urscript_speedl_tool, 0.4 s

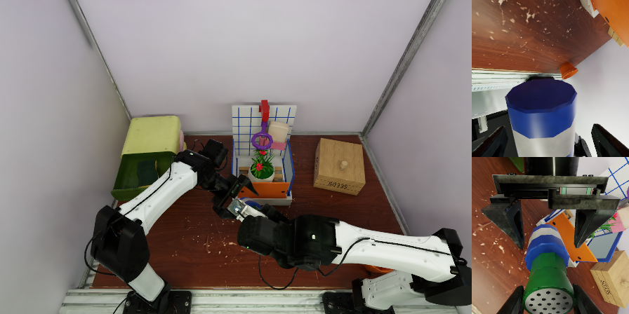R 52 616 286, -22 69 69, 60 -46 65, 46. L 22 664 352, 72 66 -22, 60 -44 67, 85. Camera 883, -1 78 63, 100 1 0

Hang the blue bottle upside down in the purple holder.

speedl(in_tool([0.000, 0.000, 0.000, 0.00, 0.00, 0.00]), a=5) # right
rq_move(157) # right
speedl(in_tool([-0.003, -0.006, 0.022, 0.02, -0.01, -0.01]), a=5) # left
rq_move(6) # left
